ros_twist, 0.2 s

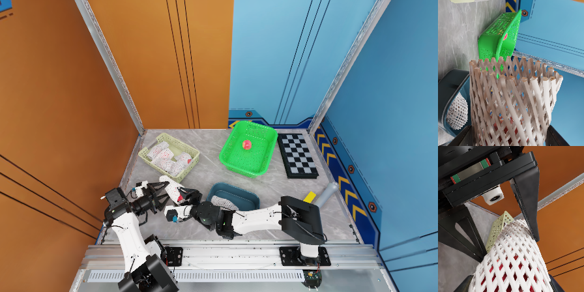R 182 216 202, 61 78 -10, 53 -31 79, 59. L 211 263 197, 68 -71 -20, 30 2 96, 63. Camera -135 50 879, 65 0 -76, 0 -100 0

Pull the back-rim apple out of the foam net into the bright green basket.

right_twist: {linear: {x: -0.001, y: 0.002, z: -0.002}, angular: {x: 0.03, y: 0.00, z: -0.02}}
right_gripper: {position: 0.017}
left_twist: {linear: {x: -0.002, y: -0.002, z: 0.003}, angular: {x: 0.00, y: 0.00, z: 0.00}}
left_gripper: {position: 0.094}
